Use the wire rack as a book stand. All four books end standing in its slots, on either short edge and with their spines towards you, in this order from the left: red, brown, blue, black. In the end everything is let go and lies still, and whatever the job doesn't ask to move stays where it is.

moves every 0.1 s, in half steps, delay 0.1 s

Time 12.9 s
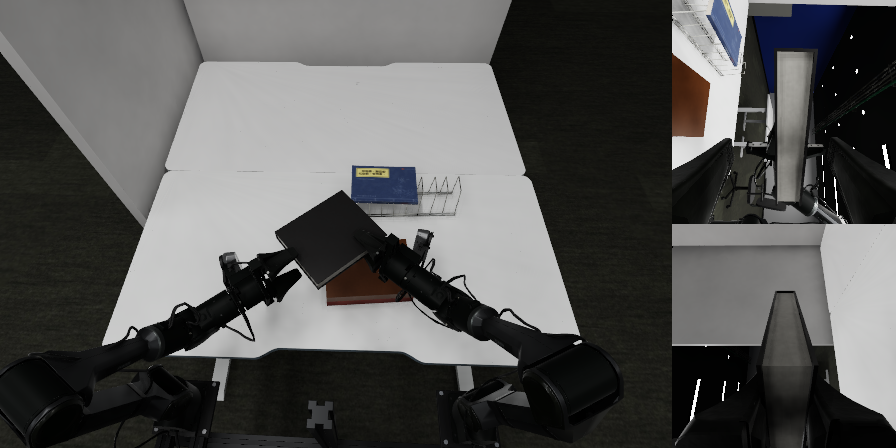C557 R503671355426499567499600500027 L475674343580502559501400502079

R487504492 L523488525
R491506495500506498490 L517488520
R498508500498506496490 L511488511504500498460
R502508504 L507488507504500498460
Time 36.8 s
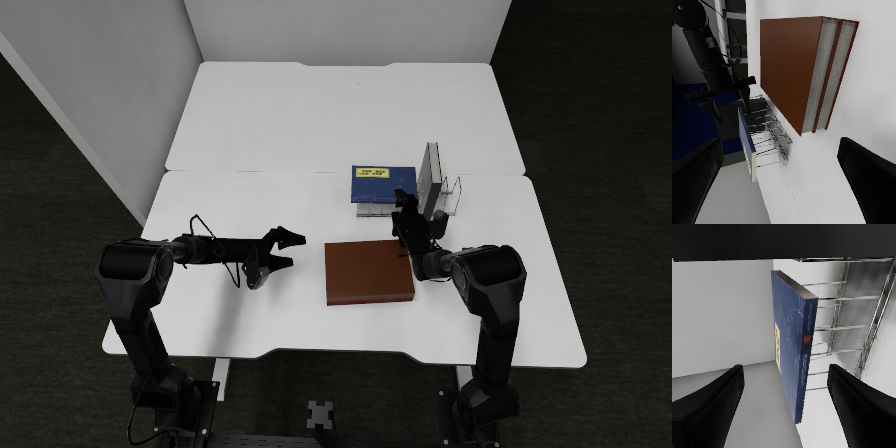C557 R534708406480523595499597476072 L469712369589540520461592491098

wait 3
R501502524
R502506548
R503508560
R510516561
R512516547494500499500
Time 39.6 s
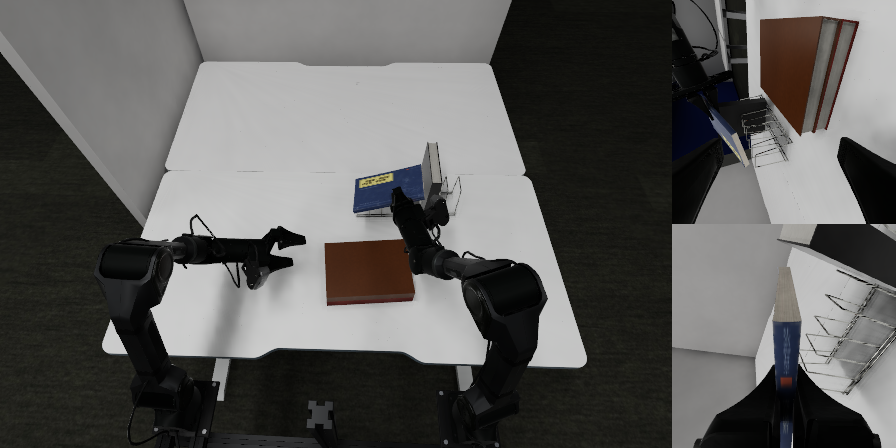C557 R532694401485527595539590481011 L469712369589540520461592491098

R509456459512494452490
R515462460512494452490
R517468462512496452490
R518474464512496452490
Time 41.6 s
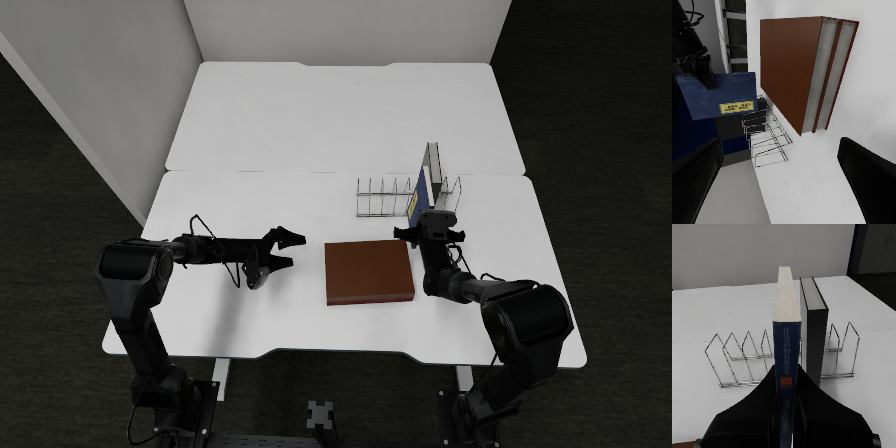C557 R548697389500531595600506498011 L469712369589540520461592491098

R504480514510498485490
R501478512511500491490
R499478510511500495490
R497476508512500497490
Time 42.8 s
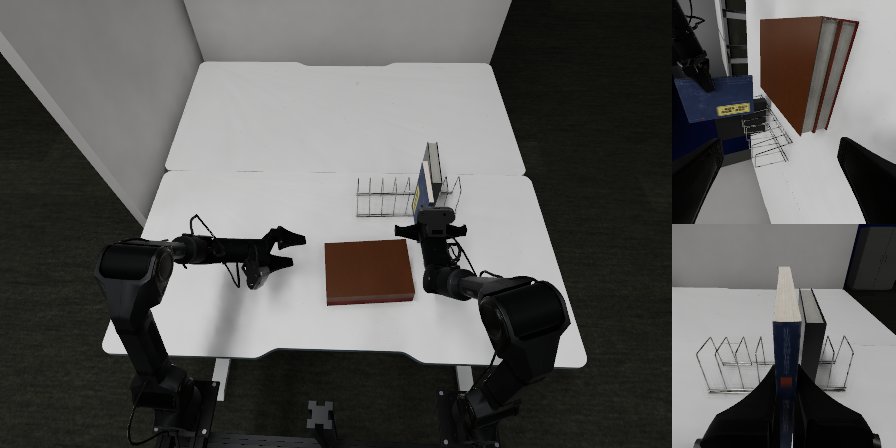C557 R548695391501527596600500499011 L469712369589540520461592491098

hold
R499502524
R500504548502502502490
R498506567
R501510570500504502490
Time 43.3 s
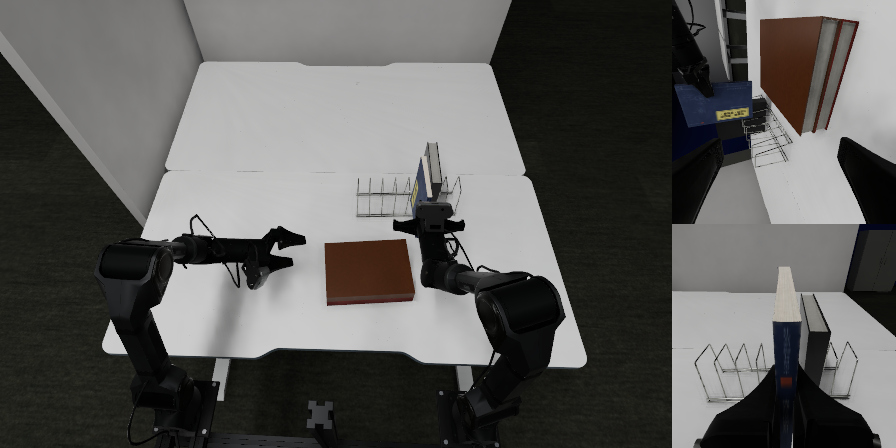C557 R548694397502524597600500498011 L469712369589540520461592491098

R501512574
R499516575496504500490
R504532564494504501490
R506546550494502501490
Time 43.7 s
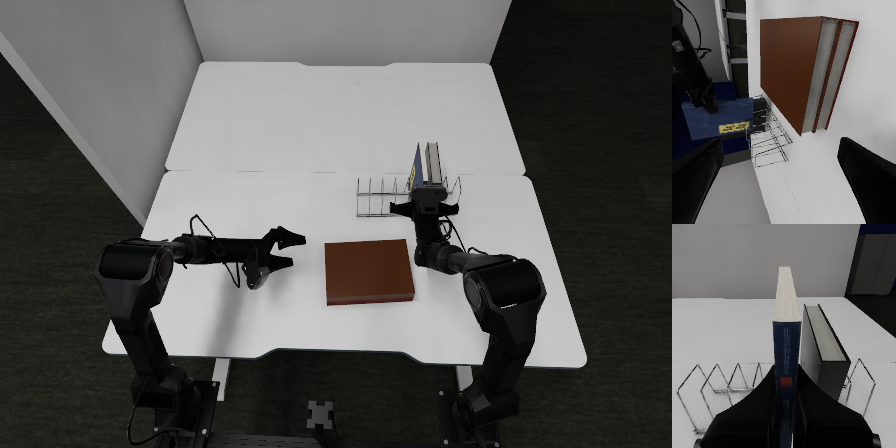C557 R547695410503523597600501496011 L469712369589540520461592491098

R507542527494502501490
R506542519
R502536520
R502532520
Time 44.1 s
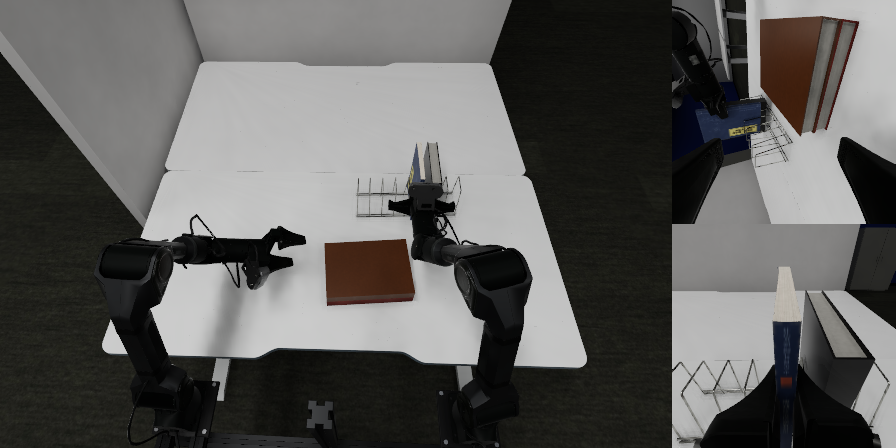C557 R547702414504526597600500496011 L469712369589540520461592491098

R504524516
R505518511
R505516511
R505516509
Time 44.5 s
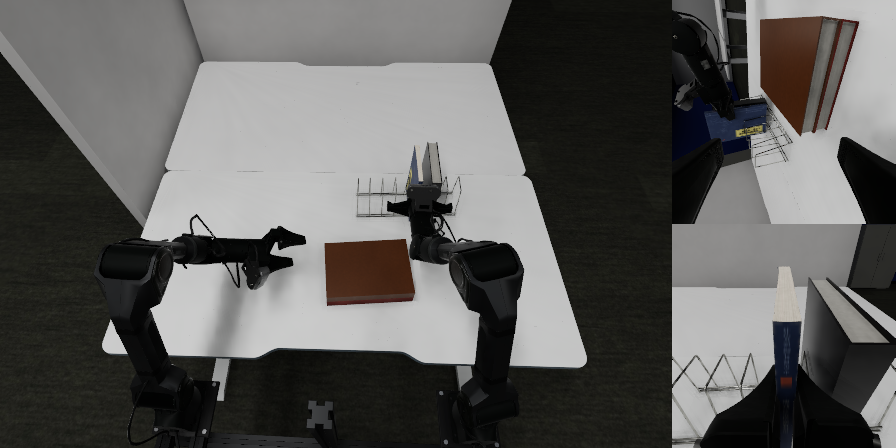C557 R547706416504526597600500496011 L469712369589540520461592491098

R505516509
R505514507
R505512505
R504510503
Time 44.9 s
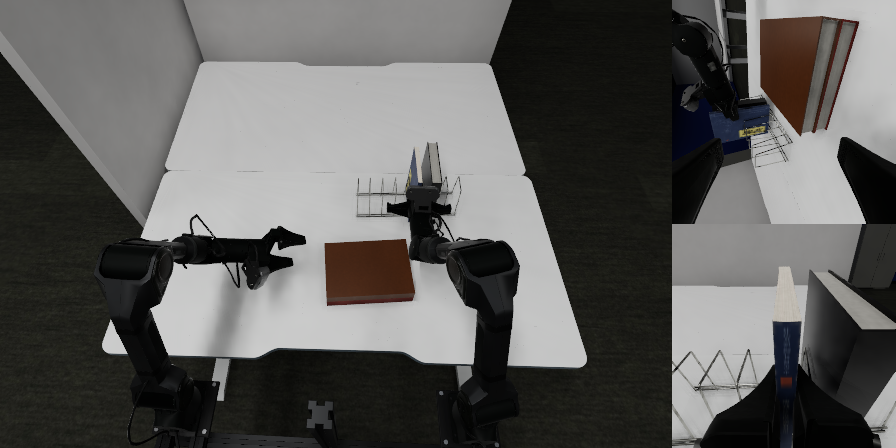C557 R548709417504526597600500496011 L469712369589540520461592491098

R504508501
R504506501
R504508501
R504508500
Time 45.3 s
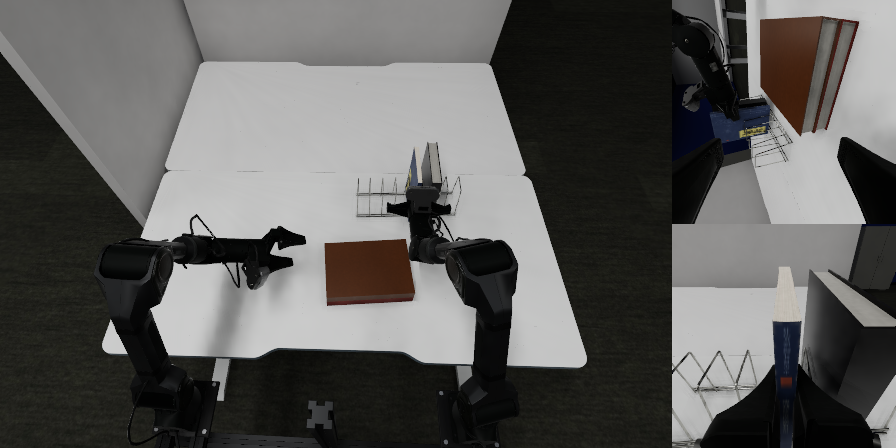C557 R548709417504525597600500496011 L469712369589540520461592491098

R504508500
R504506500
R504506500
R502506500
R502506500
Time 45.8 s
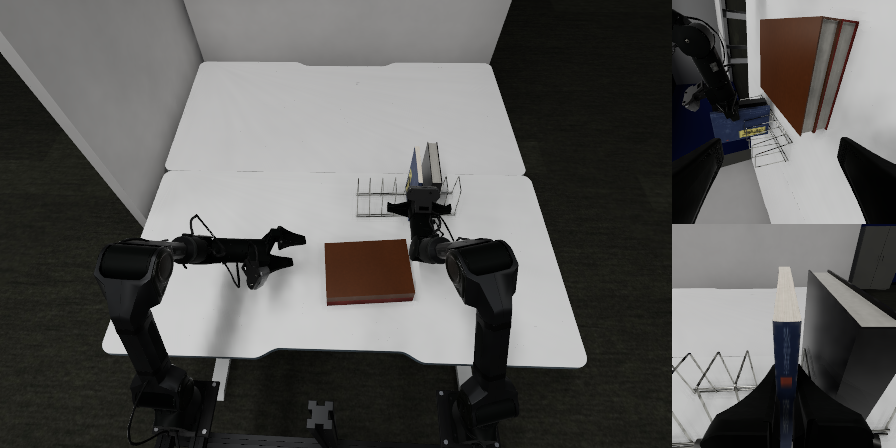C557 R548709418504524597600501496011 L469712369589540520461592491098

R502506500
R502506498
R502506498
R502506498
R502506498
R502504498
R500504498
R500504498
R500504498
R500504498
R500504498
R500504500498500500514
R500504500498500500512
R500504498498500500508
hold
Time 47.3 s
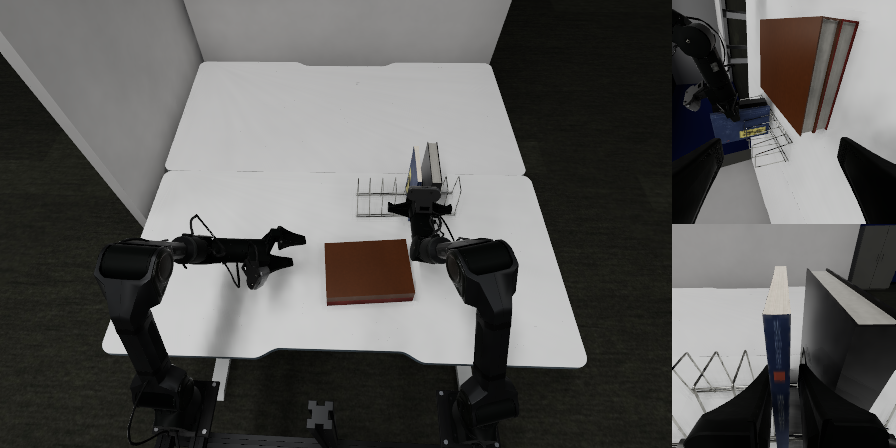C557 R548709418504525597600501495022 L469712369589540520461592491098

hold
hold
R497498478
R495494456
R495486442
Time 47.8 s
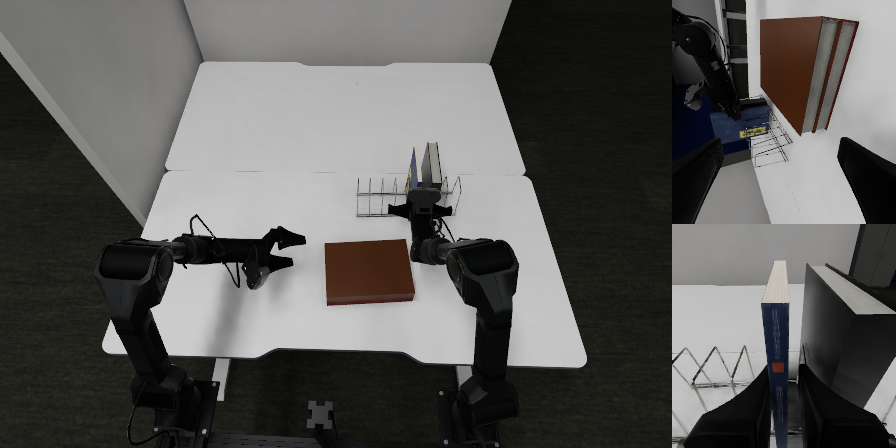C557 R549711414504528596600500495022 L469712369589540520461592491098

R494474438506500501500
R490470439507500507500
R486470439507500511500
R479472440505500526508
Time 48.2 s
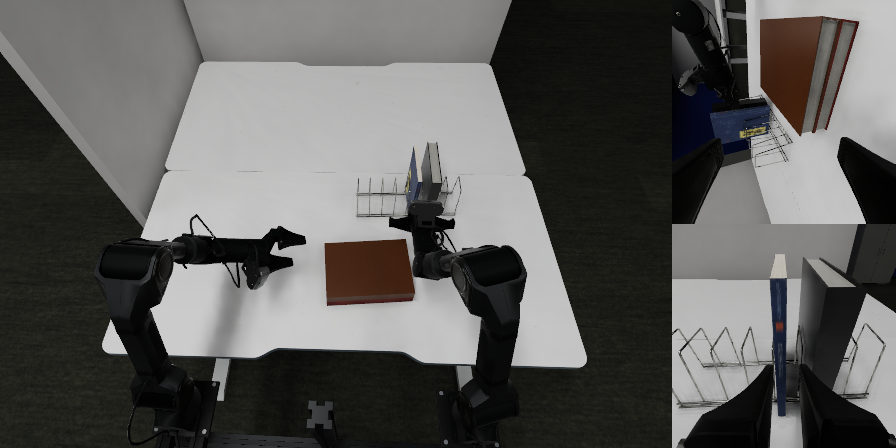C557 R548710404504528596600502496022 L469712369589540520461592491098

R471474441504500536508
R467474442502500546511
R465476442500500548507
R464478440498500551510
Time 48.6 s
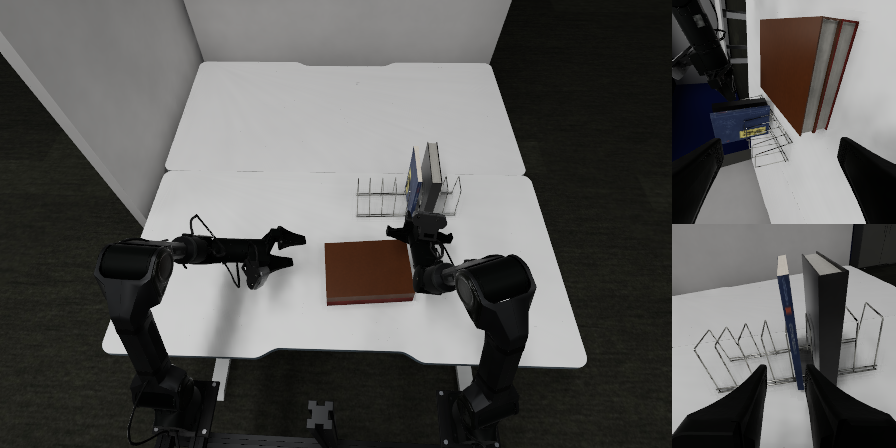C557 R543707393498530596597523495035 L469712369589540520461592491098

R460482440496498551507
R460486438494498551510
R458488439494498549508
R456488437492498549511
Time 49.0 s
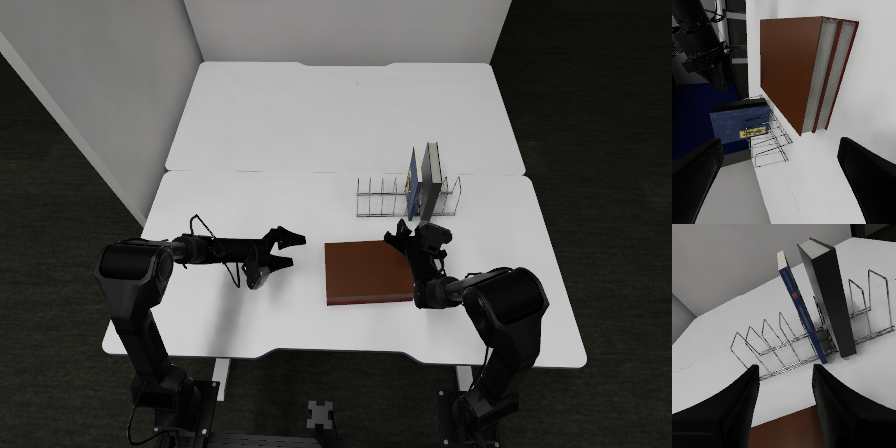C557 R538705383491531595587549492049 L469712369589540520461592491098

R456488437490498548507
R460488436488500550510
R462490436486502550508
R464492436484502548511
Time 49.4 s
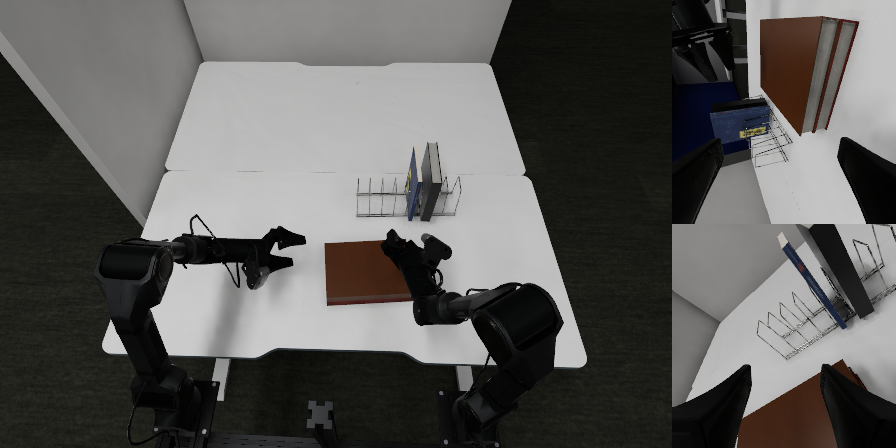C557 R531703373482533593571570488063 L469712369589540520461592491098

R464492436484504548507
R464496436482504547510
R464498436482504547508
R464506440482504547511
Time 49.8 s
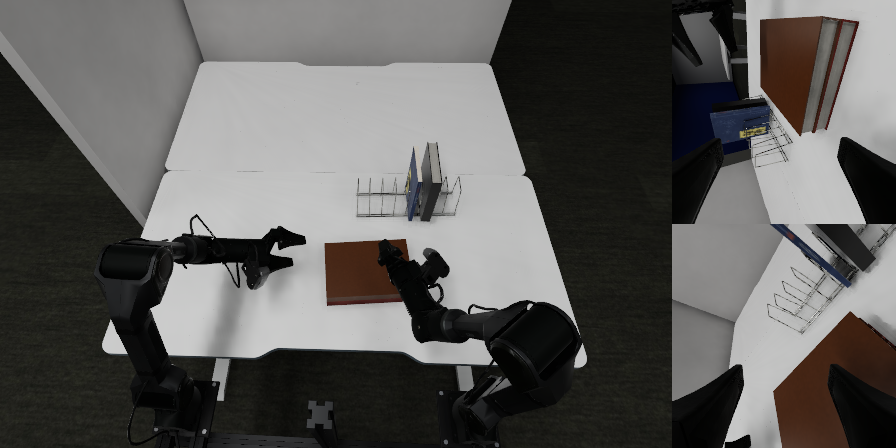C557 R525703363475536590550584480076 L469712369589540520461592491098

R463510444480504547507
R464516450479506545510 L520508502501500494500
R469516460483506540508 L536512502501500492500
R474516469486506532500 L541514503503500490500
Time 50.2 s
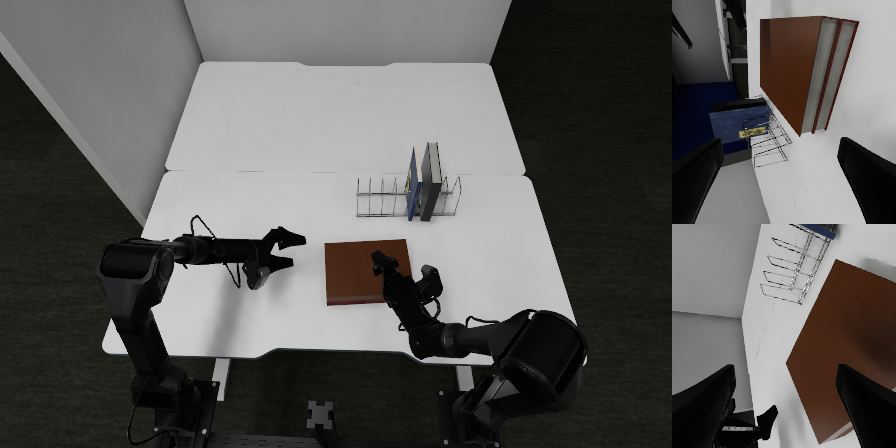C557 R519705354469540586528591468090 L471713370590539521462592491098

R479516478489504526507 L541510503503500490500
R482516482491504521507 L535506506503500492500
R486516486492504519500 L529504505503500492500
R486512488496502515500 L525502505503500494500
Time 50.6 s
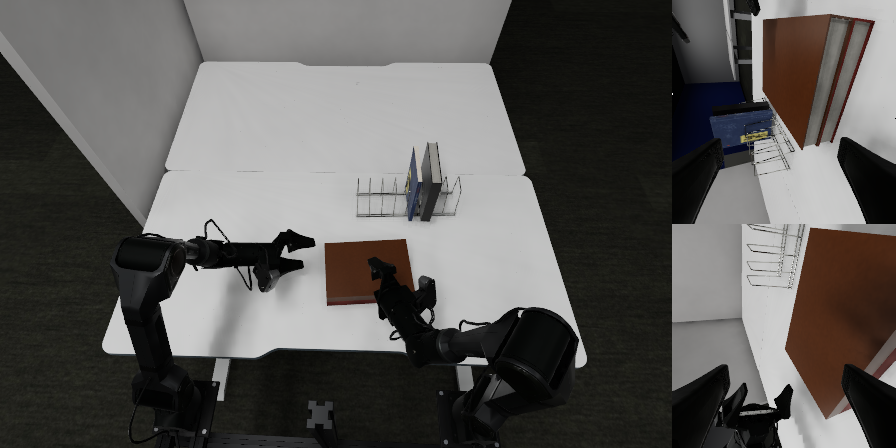C557 R516708350466542584515591461097 L476715370591535520466594491098

R489510489496502513500 L523502503503500494500
R489506491499500508500 L516500502
R489506493499500508500 L516500502
R489508493497500508500 L516502502501500496500
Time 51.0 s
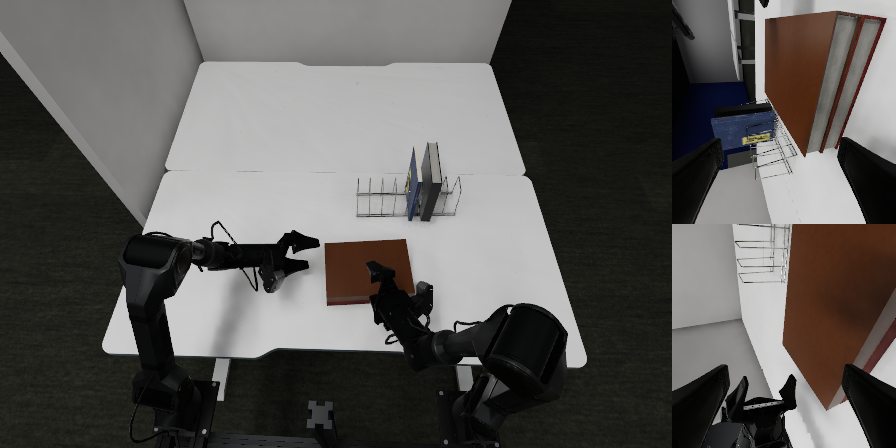C557 R514710349465542584509590458097 L478716370592533521468594492098

R491508491497500508500 L518502502
R491506493499498506500 L514500500
R493502495 L508498501
R494498497 L506496501
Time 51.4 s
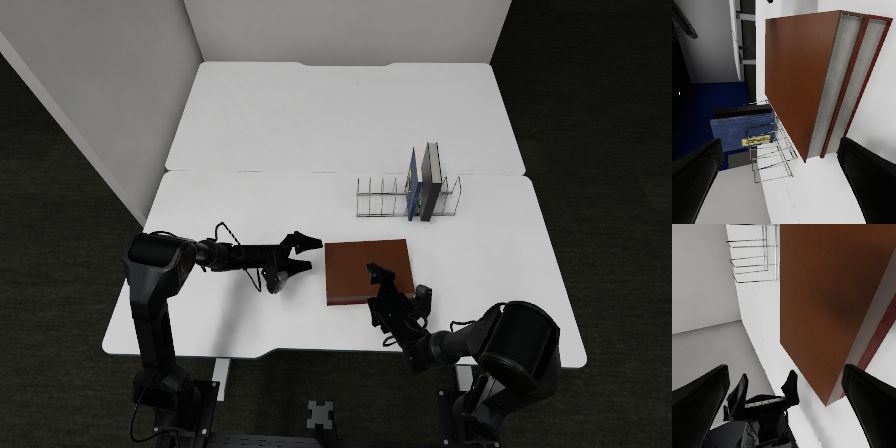C557 R514711348464543583504590456097 L480717370592533521468595491098

R496498499 L504496501
R496498499 L504496501
R496498499 L504496501
L504496501
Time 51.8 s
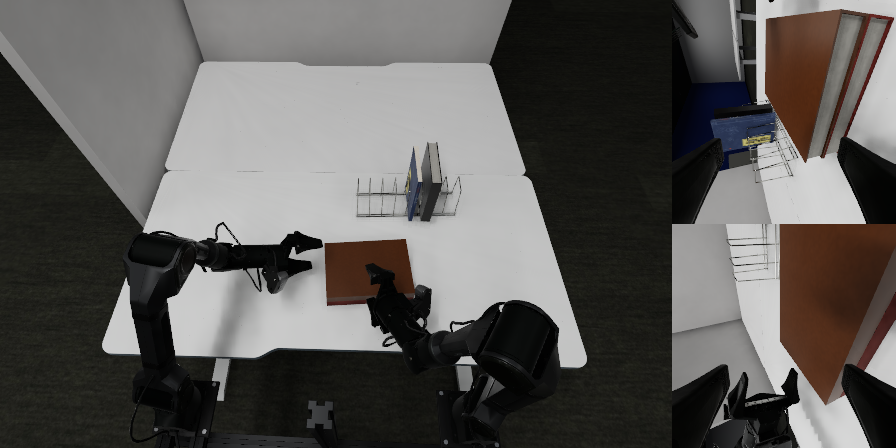C557 R513711348463542583504590457097 L480717370592532521469595492098

L504498501
hold
hold
hold
